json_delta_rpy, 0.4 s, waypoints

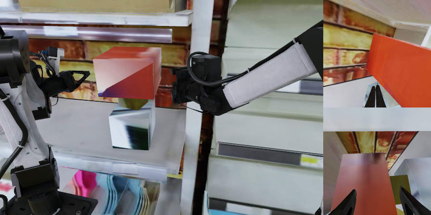R 380 68 181, 79 60 -11, -8 -8 -99, 63. L 344 371 194, 84 -52 13, -54 -81 25, 0. Camera -269 -45 413, 87 21 -45, 23 -97 0

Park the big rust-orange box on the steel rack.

{"right": {"position": {"x": -4.6, "y": 5.5, "z": 17.8}, "rotation": {"roll": 2.6, "pitch": -1.3, "yaw": 1.7}, "grip": 0.67}, "left": {"position": {"x": 1.9, "y": -2.0, "z": 15.5}, "rotation": {"roll": 1.7, "pitch": -2.3, "yaw": -0.5}}}
